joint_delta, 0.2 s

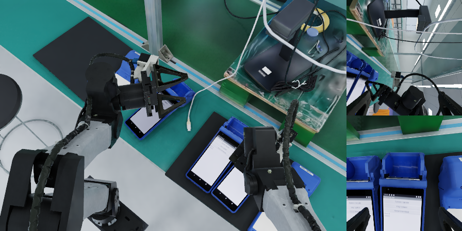R joints 41 96 60 -27 17 41, 325 -10 91, 52 7 -85, -3 -99 -11, 93. L joints 31 68 21 45 73 -89, 302 226 234, 75 -67 -1, 2 1 100, 93. Camera -9 7 811, 37 29 -88, 62 -79 0

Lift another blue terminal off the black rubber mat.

R517534527464507544501
